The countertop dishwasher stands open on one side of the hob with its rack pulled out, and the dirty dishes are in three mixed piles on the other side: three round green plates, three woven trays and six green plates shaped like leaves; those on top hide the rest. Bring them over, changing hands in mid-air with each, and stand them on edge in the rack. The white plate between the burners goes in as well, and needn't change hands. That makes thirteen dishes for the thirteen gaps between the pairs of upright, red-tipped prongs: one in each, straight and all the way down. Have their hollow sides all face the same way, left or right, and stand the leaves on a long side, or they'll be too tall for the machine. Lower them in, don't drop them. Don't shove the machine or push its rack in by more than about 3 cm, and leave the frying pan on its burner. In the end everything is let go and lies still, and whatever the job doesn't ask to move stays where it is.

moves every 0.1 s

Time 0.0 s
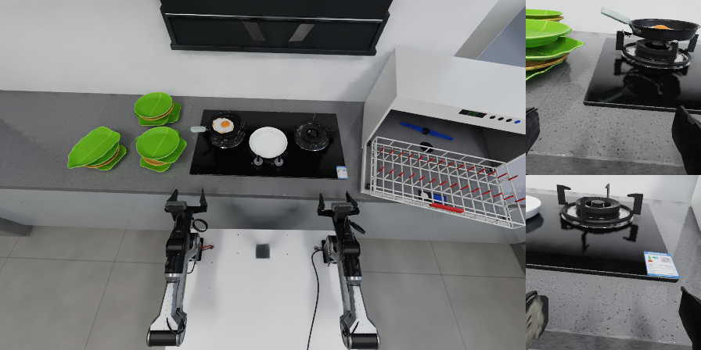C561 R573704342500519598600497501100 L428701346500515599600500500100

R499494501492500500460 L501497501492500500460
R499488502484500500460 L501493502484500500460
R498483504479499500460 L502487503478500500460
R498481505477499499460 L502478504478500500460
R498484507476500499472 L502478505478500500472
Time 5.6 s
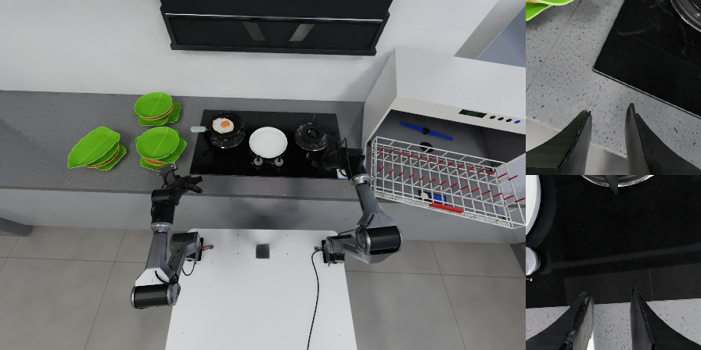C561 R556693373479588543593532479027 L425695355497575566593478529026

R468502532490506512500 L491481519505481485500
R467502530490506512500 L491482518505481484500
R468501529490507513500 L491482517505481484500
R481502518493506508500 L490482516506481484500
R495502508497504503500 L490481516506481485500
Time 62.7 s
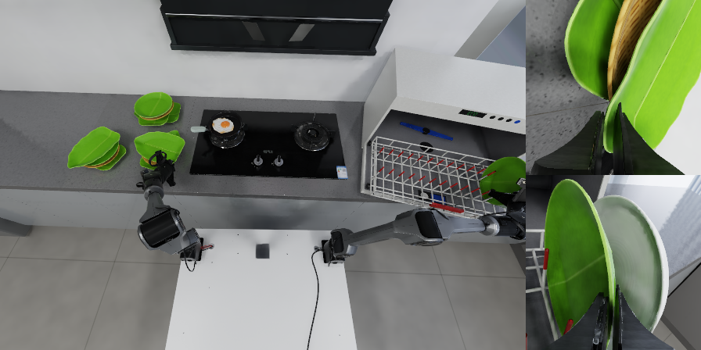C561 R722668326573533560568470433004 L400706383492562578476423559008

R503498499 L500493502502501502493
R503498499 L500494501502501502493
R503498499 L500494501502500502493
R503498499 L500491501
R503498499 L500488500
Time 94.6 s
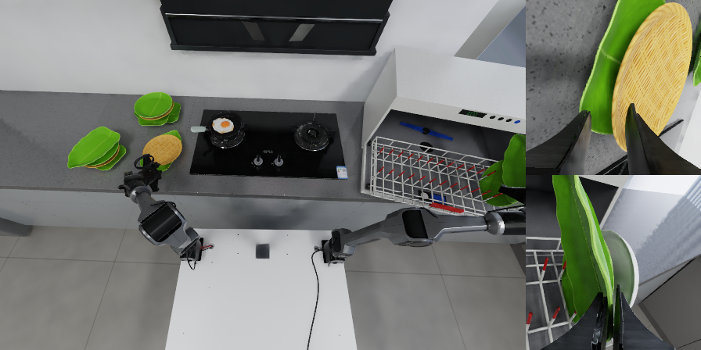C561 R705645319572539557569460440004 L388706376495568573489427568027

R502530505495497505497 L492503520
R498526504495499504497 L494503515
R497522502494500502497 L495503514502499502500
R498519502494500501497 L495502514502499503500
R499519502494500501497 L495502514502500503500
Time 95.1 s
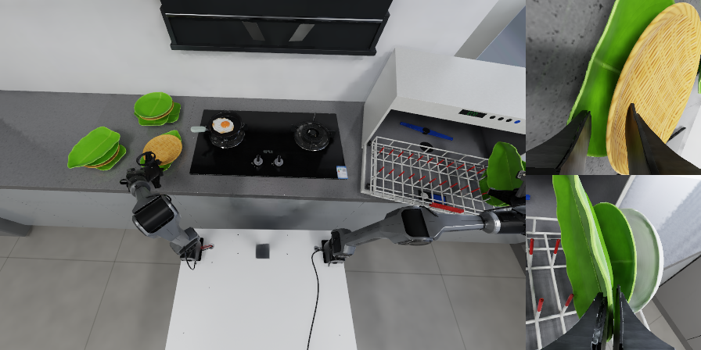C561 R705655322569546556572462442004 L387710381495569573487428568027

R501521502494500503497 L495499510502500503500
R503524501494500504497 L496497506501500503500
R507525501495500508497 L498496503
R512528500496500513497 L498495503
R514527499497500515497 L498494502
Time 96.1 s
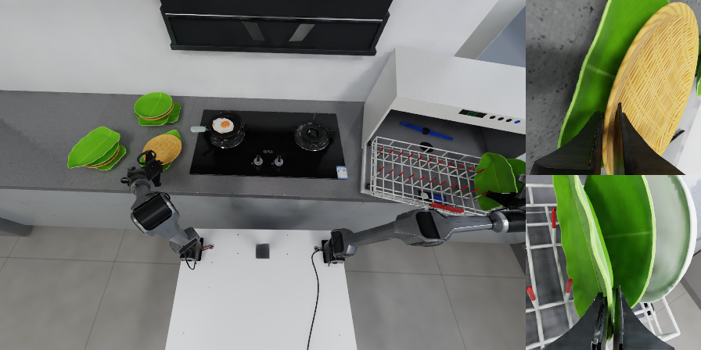C561 R711668322559560554578474443004 L386711383494568573488427567008

R496500498 L499496501501500502493
R496501498 L499497501500500501493
R496501498 L499495500
R496501498 L499493500
R496502498 L502485496502500501493
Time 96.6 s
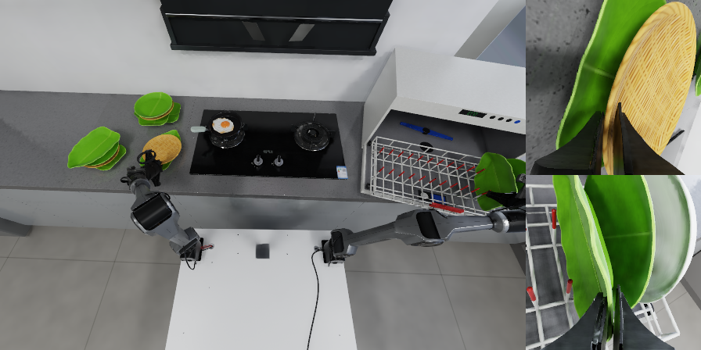C561 R711668323559560554578474443004 L386710383493568573489427567008

R496501498 L504477491503499501493
R496502498 L507469487504500502493
R496502498 L508469484504500501494
R496501498 L507472485503500501496
R496501497 L504479489
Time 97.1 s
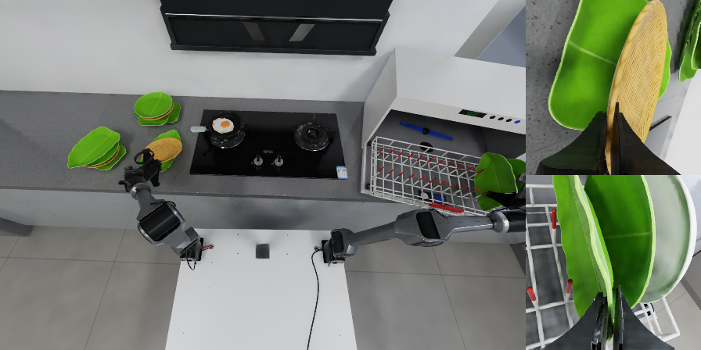C561 R711668323559560554578474443004 L389701379495565575490424565005

R496501497 L502480492503499501500
R496501498 L500479493504498502496
R496501498 L500478493504498502496
R496501498 L500480494504498502496
R496501498 L499481495503499502496
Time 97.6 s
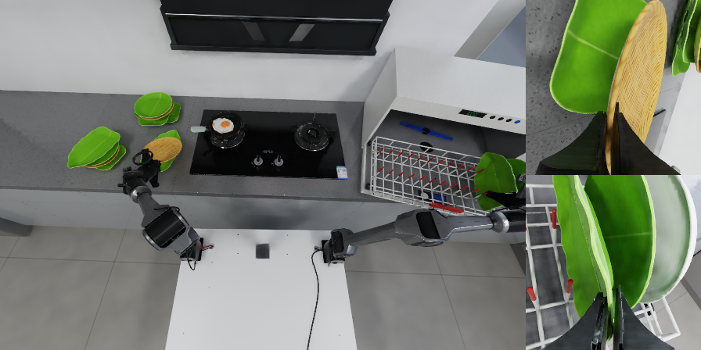C561 R711668323559560554578474443004 L391697377495564576489423564005

R496501498 L498482496503499502496
R496501498 L498481496504498502496
R496501498 L498480497504498503496
R497501499 L497481498504498503496
R498500499 L496485499503498502496
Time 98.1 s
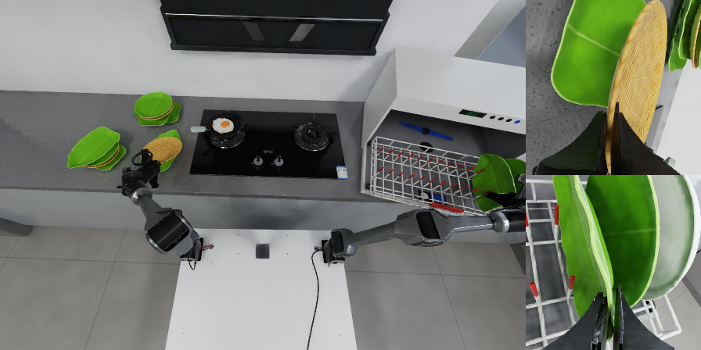C561 R711669322558562553579474444004 L392695375495564577489423563005

L495486500503498502496
L495487501503498502496
L495487501503498503496
L495487501504498503496
L495487501504498503496
L495487501503498503496
L495488501503498503496
L495488502503498502496
L495488502503498502496
L495488502503498503496
L495488502503498503496
L495488502503498503496
R500500500500500500527 L497474507509497504496
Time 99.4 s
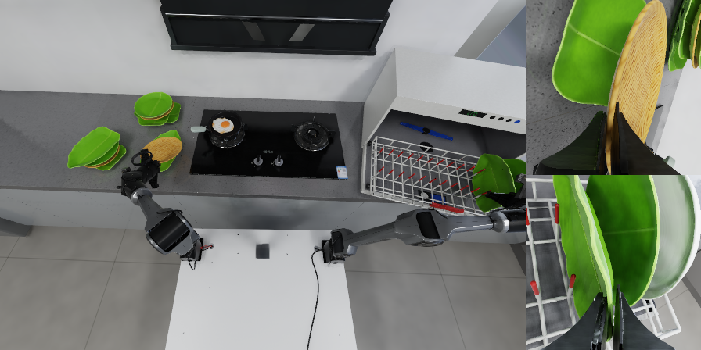C561 R710669322558562553579474445008 L392694375495564577489423563005

R500500500500500500527 L499460512514496505496
R501500499500500500518 L506451517518497506496
R502500498 L513448520519499506496
R497496494 L522454521518502505496
R491493490 L527458520516504503496
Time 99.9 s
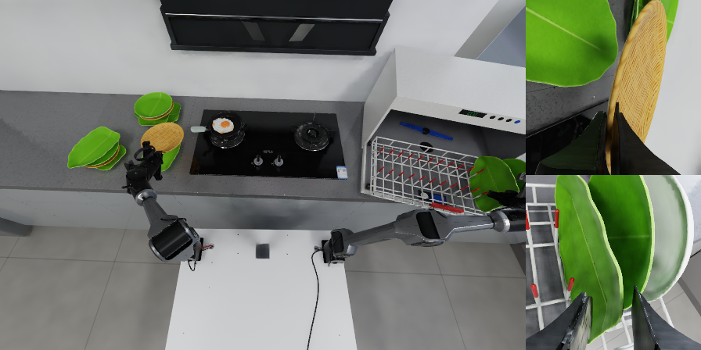C561 R710666322559561553579472445029 L399682381495549587492413549005

R485490483 L532465518514506502496
R481483479 L535470515512507502496
R474481483502503502511 L537475513511508502496
R469482488503506504511 L538480511509509501496
R467489503504507507506 L539484508508509501496
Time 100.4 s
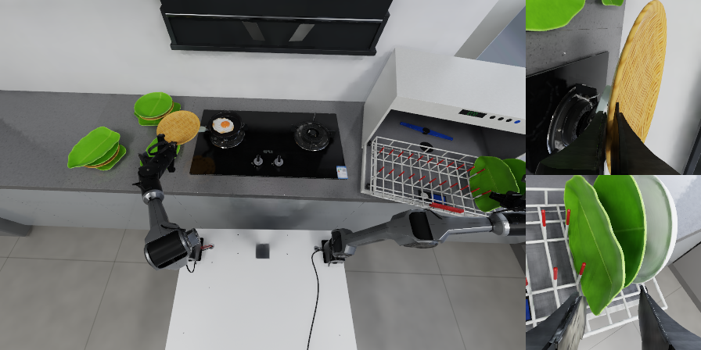C561 R700657316560561552577473442039 L415676387508540591498408540005

R467495515505506509500 L541486506507510501496
R470504524504505510500 L541487504507510501496
R473509530504503510500 L541488503506511500496
R476512531504502510500 L541488501506511500496
R478513531504501510500 L542487499506511500496
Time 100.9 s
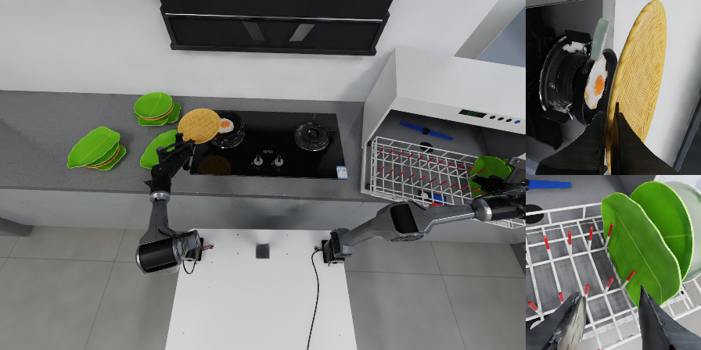C561 R686653328556563554577485438040 L434675388525536590503407536005

R479515531503500510500 L543486497506511501496
R479516531503499510500 L542486495507511501496
R478517531502499510500 L541484493507511500496
R478517531502499509500 L541483492507511500496
R478517530502498509500 L541479490508511499496
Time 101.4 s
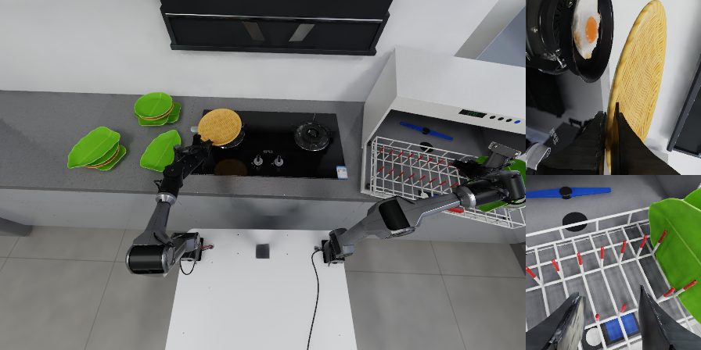C561 R673655342547566559580496440040 L453673385541531586509405530005

R478517530502498509500 L540477488509511499496
R477518530501497510500 L537472487510510498496
R477519530501497510500 L535469486510509498496
R476519529501497510500 L522482491506505500496
R475520528500497510500 L510494497503502502496
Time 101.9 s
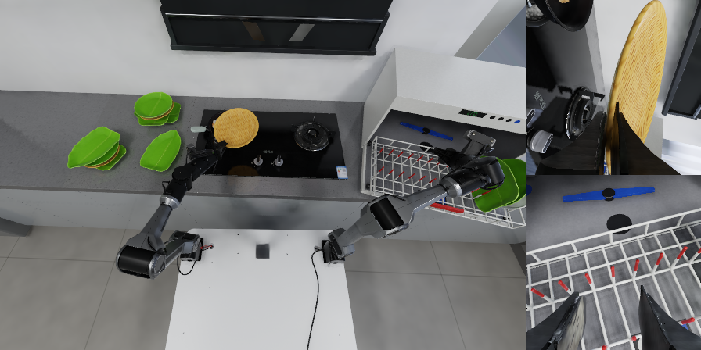C561 R660656355537567564584506446040 L467668380552525582510403523005

R474519528500497510500 L501495500503500502496
R474519527500496509500 L500494500
R474519527500496509500 L500494500
R473520526499496509500 L501493500
R472520526499496510500 L501493500
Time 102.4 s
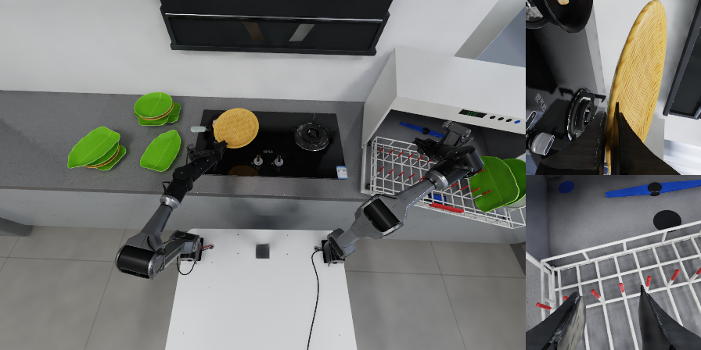C561 R646658367525569568587516452040 L466668380551525582512403522005

R471519525499496510500 L501493500
R471519525498495510500 L501493500
R470519524498495510500 L501493500
R469520523498495510500 L501493500
R467520522498495510500 L501493500
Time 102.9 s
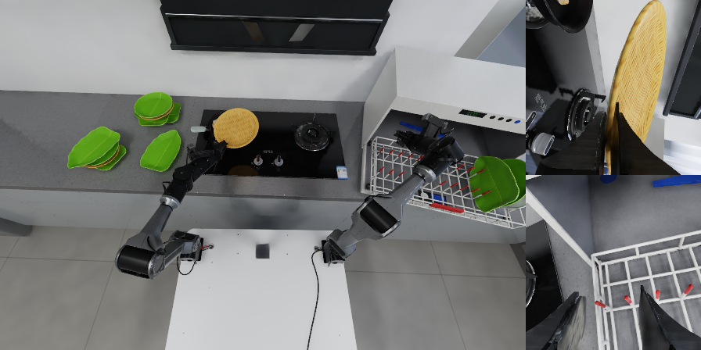C561 R630660376512570571588525460040 L466668380551525582512403522005

R466519522498495510500 L501493500
R465518522498495510500 L501493500
R465518521498495510500 L501493500
R464518520497494510500 L501494500
R464518519497494510500 L501494500
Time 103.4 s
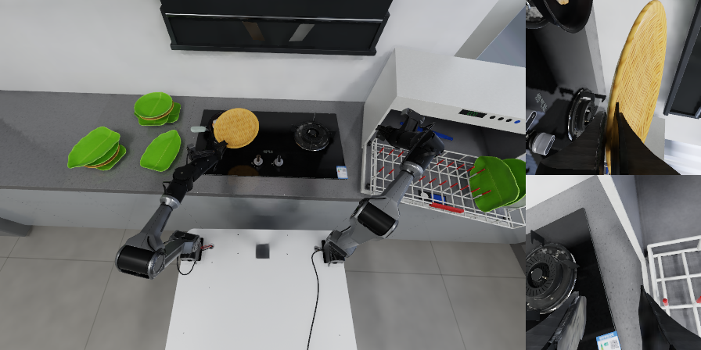C561 R613661384499570572588534468040 L467668380551525582512403522005

R463517518497494509500 L500494500
R462517517497495509500 L500494500
R462517516496495509500 L500494500
R462517515496495510500 L500494500
R461517514496494510500 L500494500
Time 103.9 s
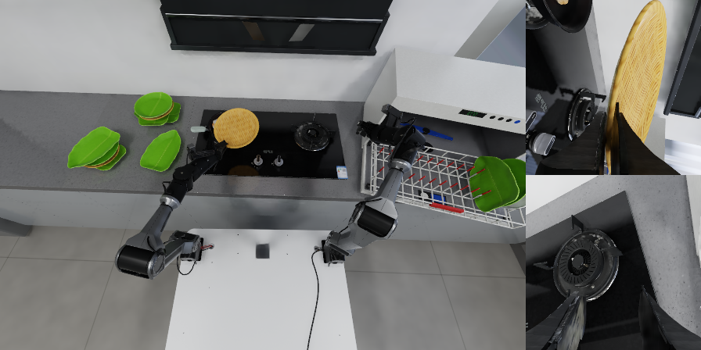C561 R595662389485569571587543476040 L467668380551525582512403522005

R461516512496494509500 L500494500
R460516512496494509500 L500494500
R460515510496494509500 L500494500
R459515510495494509500 L500494500
R459515509495494509500 L500494500
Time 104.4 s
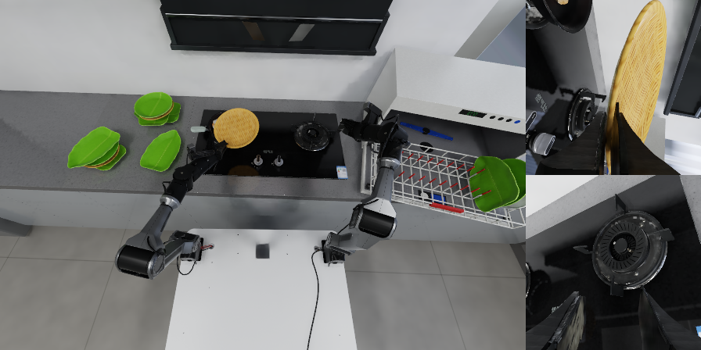C561 R577662391471567568584552484040 L467668380551525582512403522005

R458515508495495509500 L500494500
R459514506495495508500 L500494500
R458513505495495508500 L500494500
R458513504495494508500 L500494500
R458513504495494509500 L500494500
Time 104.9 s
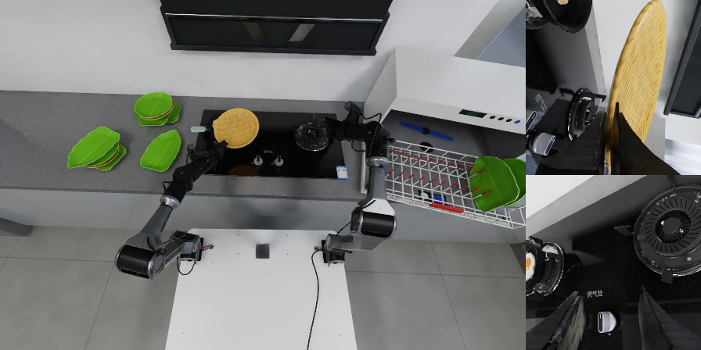C561 R558662391458565564579561490040 L467668380551525582512403522005

R458512503495495509500 L500494500
R458512502495495508500 L500494500
R458511501495495508500 L500494500
R458510500495495508500 L500494500
R457509499494495508500 L500494500
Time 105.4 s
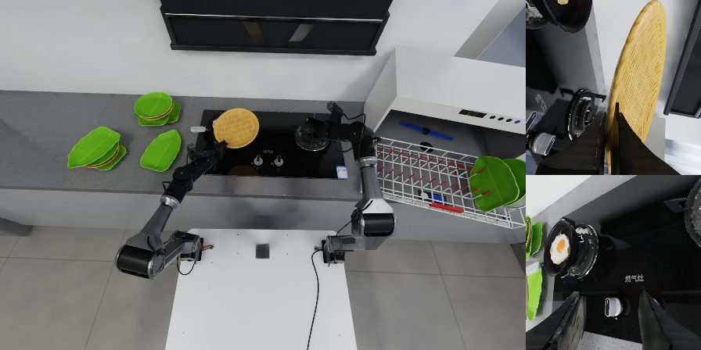C561 R540660389446560559572569495040 L467668380551525582512403522005

R457509499494496508500 L500494500
R457509499494496508500 L500494500
R458508499495496508500 L500494500
R457508499495496509500 L500494500
R457508500495497509500 L500495500
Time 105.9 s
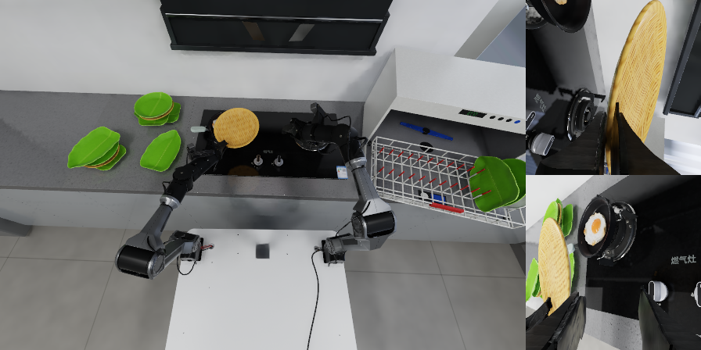C561 R521656384435554553563578499040 L467668380551525582512403522005

R471512504495499506500 L500496500
R474513505495499504500 L500496500
R475514506495499504500 L500496500
R474513506495499504500 L500496500
R480512507496500503500 L500497500
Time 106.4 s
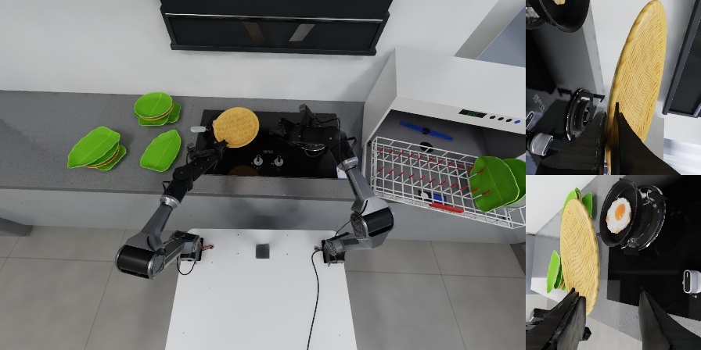C561 R511655382429549550556583498040 L467668380551524582512403521005

R483513509497500502500 L500497500
R484513510 L500497500
R484513511498501501500 L500497499
R486513511 L500497499
R488512512498501501500 L500498500
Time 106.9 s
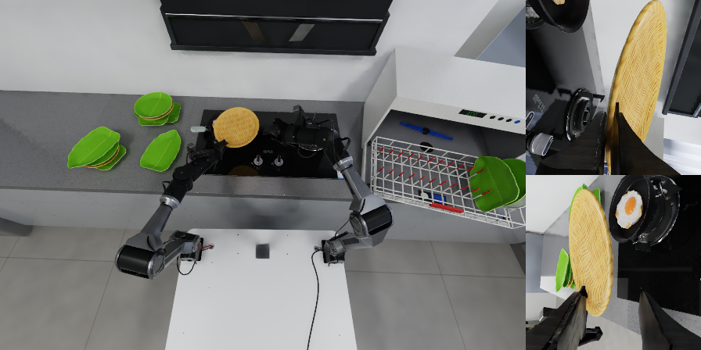C561 R505655381426547549553585497040 L467668380551524582512403521005

R489513512 L500498500
R489513511 L500498499
R488512511499500500500 L500498500
R491512511 L500498500
R495512511 L500498500
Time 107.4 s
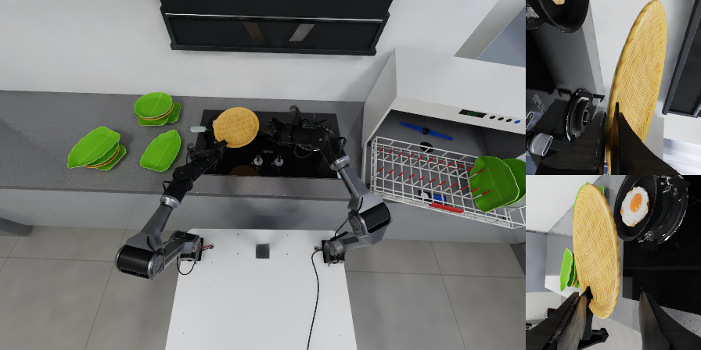C561 R502655382425546548551586497040 L467668380551524582512403521005

R496512510 L500498499
R497512510 L500498499
R497512510 L500498500
R497512510 L500498500
R497512510 L500498499
R497512510 L500498500
R497512510 L500498500
R497512510 L500498500
R498510509 L500498500
R499506506 L500498499
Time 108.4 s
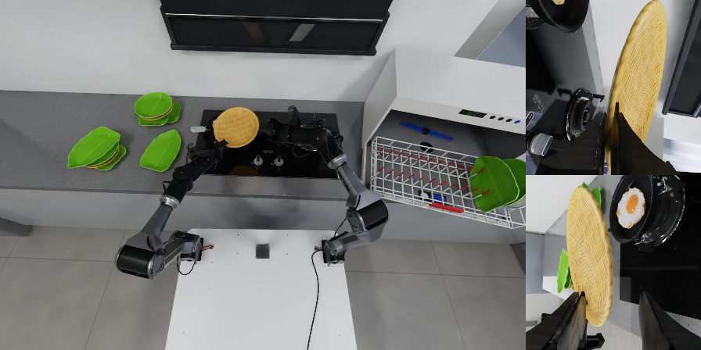C561 R501658384426547548551586496040 L467667380551524582512403521005

R500503502
hold
hold
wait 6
R493503502499500501500
R486504503499499503500
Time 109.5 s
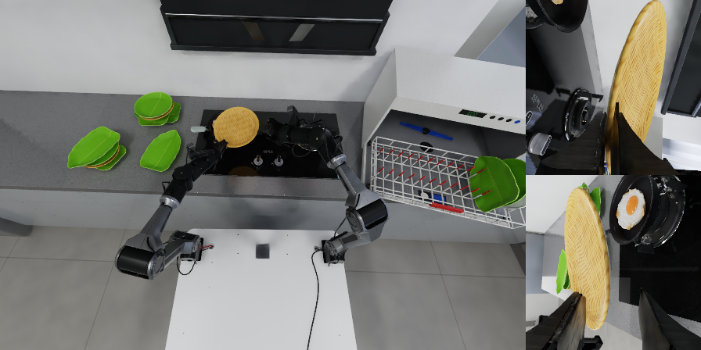C561 R500658384426546548551586497040 L467667380551524583512403521005

R487505503499499503500
R488504504
R489505505
R492504504
R492503504
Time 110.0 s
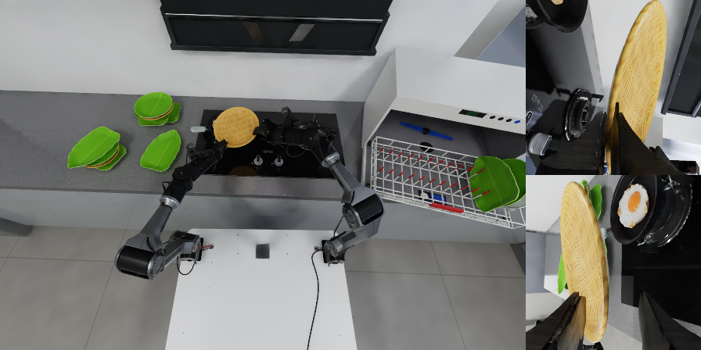C561 R496661386425546547550586496040 L467667380551524583512403521005

R492500503
R492499503
R492499504
R492499504
R492499504
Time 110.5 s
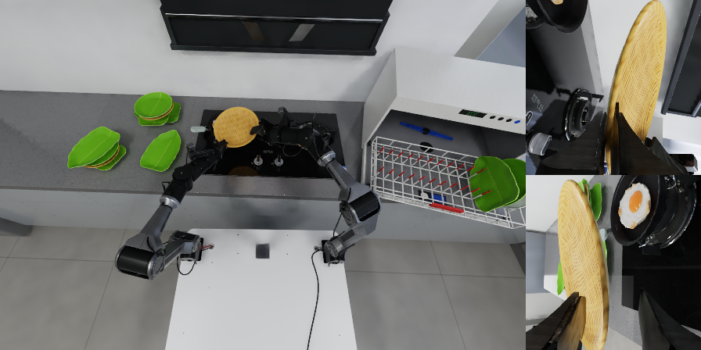C561 R493663388424546547550586496040 L467667380551524583512403521005

R495499503
R497497502
R499496500
R499495499501500501460
R500495499501500501460
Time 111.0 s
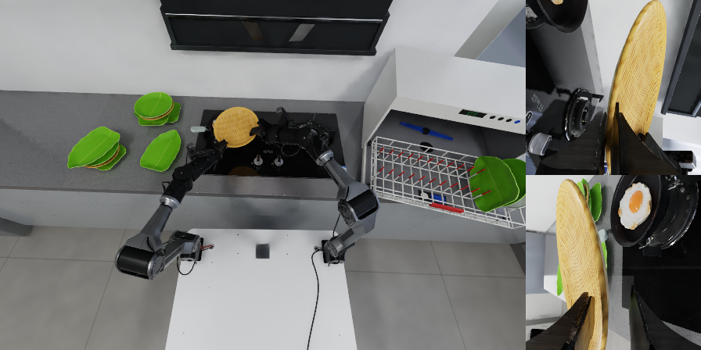C561 R492663389424545547550587496016 L467667380551524582512403521005

R500495499501500501475
R501497499501500500494
R500498499500500500494
R500498499500500500494
R501498499
R501498499
R501498499
R501498499
R501498499
R500498499
R500498499
R501498499
R501498499
R501498499
R500498499
R501498499
R501498499
R501498499 L500499500500500500532
R500498499 L500500500500500500532
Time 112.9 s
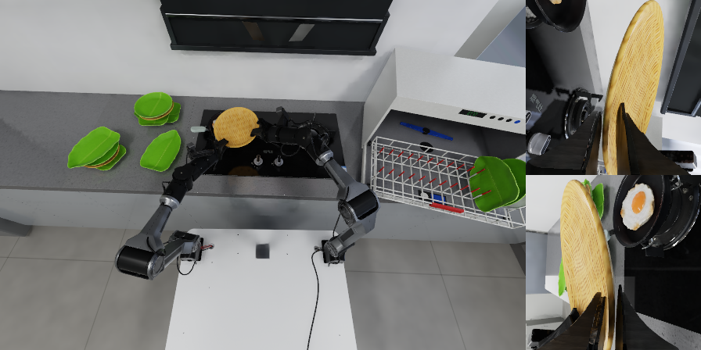C561 R492663389424545547550587497007 L467666380551523583512403520022

R500498499 L500501500499500500523
R500498499 L499505500498500500505
R500497499 L499506500
R500497499 L500507499
R500497499 L500507500
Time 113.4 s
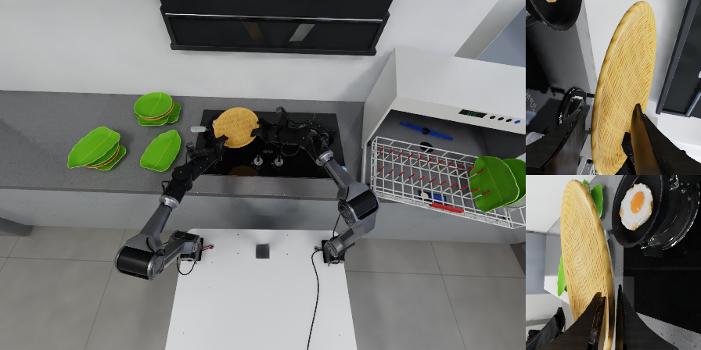C561 R492663388424546547550587496007 L467665380551522583510403520036

R500497499 L500507500
R500497499 L500507500
R500497499 L500508500
R500497499 L500508500
R499497499 L500507500
R500497499 L500507500
R500497500 L499507500
R500497500 L499507500
R500497499 L495505492
R500497500 L491503484
R514499505502501498494 L487502476
R528501509503501495494 L485504471498502502500
R539500512505502493494 L478514475495499504490
